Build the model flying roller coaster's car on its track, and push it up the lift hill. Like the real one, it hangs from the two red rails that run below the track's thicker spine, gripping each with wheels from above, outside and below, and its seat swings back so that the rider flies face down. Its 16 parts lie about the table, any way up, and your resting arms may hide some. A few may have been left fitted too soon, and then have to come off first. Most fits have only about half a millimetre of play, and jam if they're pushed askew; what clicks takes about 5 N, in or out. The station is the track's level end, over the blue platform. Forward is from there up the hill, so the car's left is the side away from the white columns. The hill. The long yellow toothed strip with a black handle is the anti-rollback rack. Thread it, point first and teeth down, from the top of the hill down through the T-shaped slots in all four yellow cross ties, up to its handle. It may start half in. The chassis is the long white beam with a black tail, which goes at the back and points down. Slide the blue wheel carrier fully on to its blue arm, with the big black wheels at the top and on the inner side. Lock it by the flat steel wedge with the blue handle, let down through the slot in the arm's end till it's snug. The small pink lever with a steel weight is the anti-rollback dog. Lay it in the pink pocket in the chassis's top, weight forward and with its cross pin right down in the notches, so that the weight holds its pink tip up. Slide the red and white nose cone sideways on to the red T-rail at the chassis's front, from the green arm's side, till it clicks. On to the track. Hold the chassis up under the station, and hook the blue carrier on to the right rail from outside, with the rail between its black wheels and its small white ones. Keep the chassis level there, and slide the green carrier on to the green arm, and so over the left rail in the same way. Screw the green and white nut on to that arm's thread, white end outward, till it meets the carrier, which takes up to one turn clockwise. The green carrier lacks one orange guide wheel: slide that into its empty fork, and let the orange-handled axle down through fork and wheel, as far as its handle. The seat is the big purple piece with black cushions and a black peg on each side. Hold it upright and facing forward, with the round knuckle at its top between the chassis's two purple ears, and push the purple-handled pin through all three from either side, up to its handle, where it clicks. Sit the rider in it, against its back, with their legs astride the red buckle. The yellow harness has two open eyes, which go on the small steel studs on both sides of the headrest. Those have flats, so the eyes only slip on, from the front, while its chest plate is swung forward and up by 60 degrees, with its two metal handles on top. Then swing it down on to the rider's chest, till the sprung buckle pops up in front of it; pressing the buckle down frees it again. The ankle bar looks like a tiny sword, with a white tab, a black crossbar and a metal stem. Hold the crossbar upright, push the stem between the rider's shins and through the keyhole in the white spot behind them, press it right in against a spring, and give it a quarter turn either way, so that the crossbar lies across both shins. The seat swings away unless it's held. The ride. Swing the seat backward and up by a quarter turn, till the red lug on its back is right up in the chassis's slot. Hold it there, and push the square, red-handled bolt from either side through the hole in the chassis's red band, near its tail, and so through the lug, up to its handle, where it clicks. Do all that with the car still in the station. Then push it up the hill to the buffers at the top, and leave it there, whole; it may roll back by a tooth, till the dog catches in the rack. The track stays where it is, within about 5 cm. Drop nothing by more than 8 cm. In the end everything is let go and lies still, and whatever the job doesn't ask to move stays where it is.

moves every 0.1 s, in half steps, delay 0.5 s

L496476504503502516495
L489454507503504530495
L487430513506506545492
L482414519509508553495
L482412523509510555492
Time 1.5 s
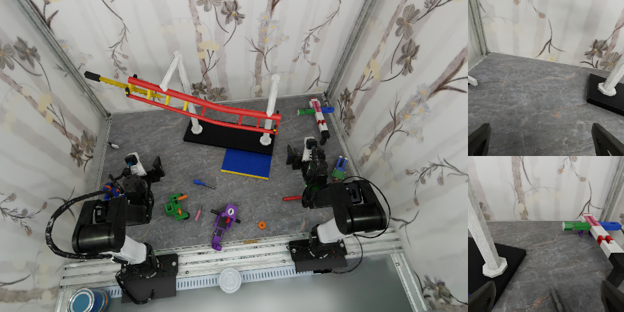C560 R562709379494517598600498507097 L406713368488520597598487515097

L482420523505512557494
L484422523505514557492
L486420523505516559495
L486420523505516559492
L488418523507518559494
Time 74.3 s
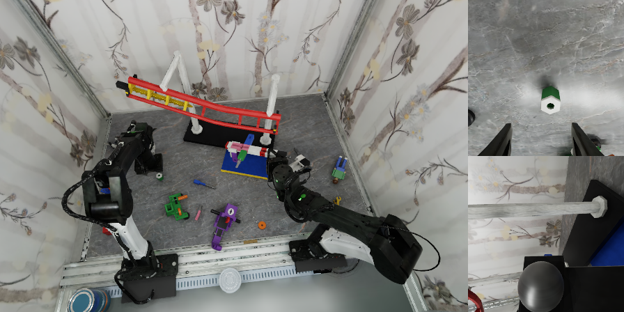C560 R528693361484525596507597476020 L410727356494600503598505518060

L436490494537452537511
L436490494537452537507
L434490492537452537500
L432490492539450538500
L431490488539450538500
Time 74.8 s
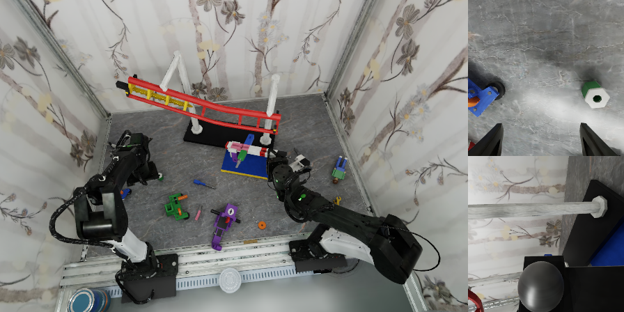C560 R528693361484525596507597476020 L401727349475596510589519542077

L431490486539450538500
L433486486537450535500
L437484486535454533500
L445482489532460529500
L451482488526466524500
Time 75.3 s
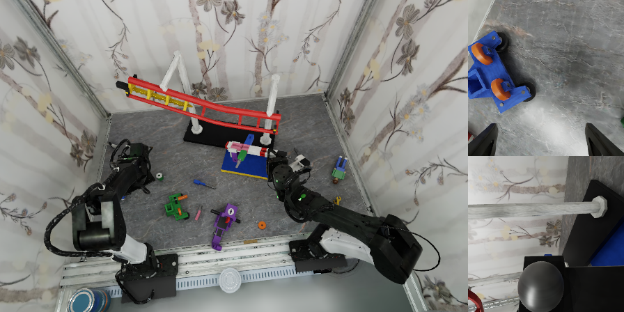C560 R528693361484525596507597476020 L391729344454588514571527565084

L459482490524472522500
L465484491520476520500
L469486489517480518500
L471484491517480518500
L471486489517482518500
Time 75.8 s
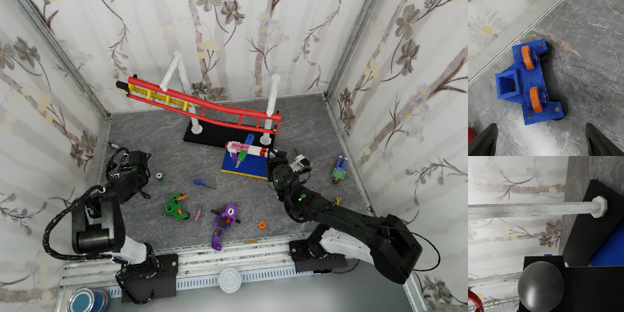C560 R528693361484525596507597476020 L383730341440579512551527582084

L475488490515482517500
L479488492513486513500
L482486496511490513500
L486488497509492511500
L488488497507494511500
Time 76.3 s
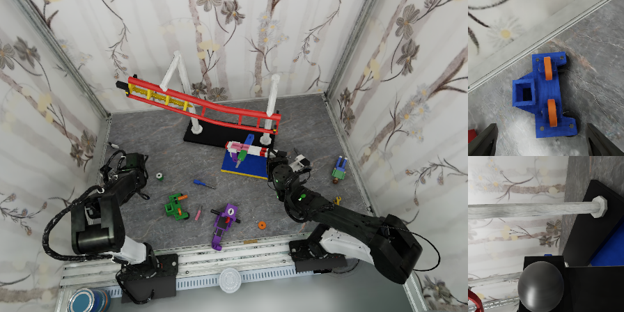C560 R528693361484525596507597476020 L378729339433574510539524589084

L488490497507494509500
L490490497507494509500
L490490497507494509500
L490490497507494509500
L490490497507494509500
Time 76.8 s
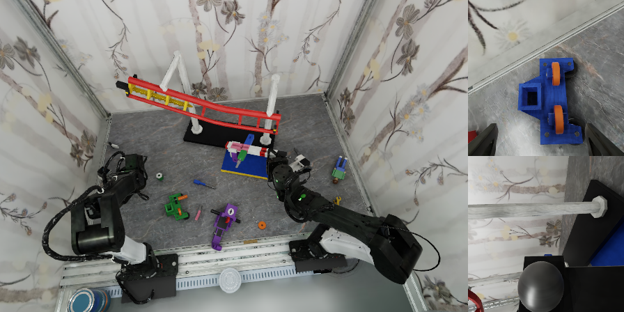C560 R528693361484525596507597476020 L376729338431572509536522591084

L490490497507494509500
L492490497505496508500
L492490499505496508500
L492490499505496507500
L494492499505496507500
L494492499505496507500
L494492499505496507500
L494492499503498506500
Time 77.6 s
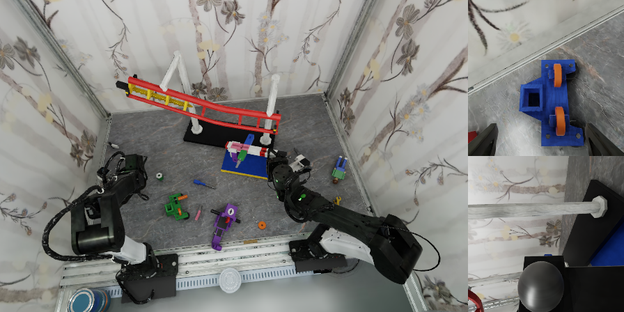C560 R528693361484525596507597476020 L376729338430571509535522591084

L494492499503498506500
L496492500504498504500
L496494498
L496494498
L496494498
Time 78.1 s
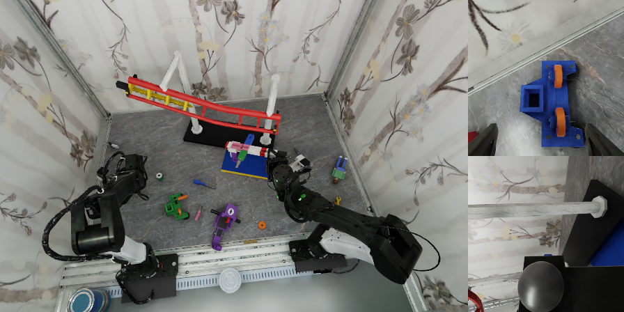C560 R528693361484525596507597476020 L376729338430571509534522592084

L496494500
L496494500
L496494500
L498496500
L498496500
L484508505
L473518510
L469526511
L481524510
L485526511
L487522511
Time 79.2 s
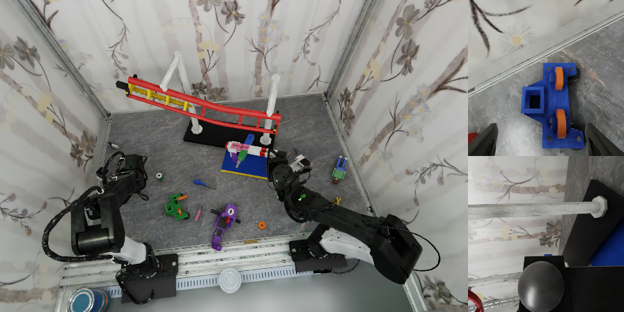C560 R528693361484525596507597476020 L375728338429570510533521592084

L485526507
L490524505
L492522505
L491522507
L492526505
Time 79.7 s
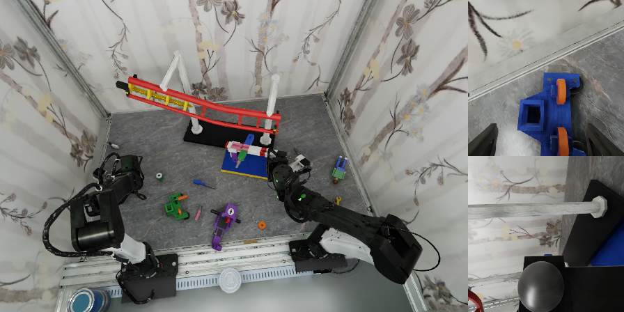C560 R528693361484525596507597476020 L370731339428569510531519593084

L492528505496504498500
L495524506496504498500
L499518506496504496500
L502514504498504496500
L504514504498504496500
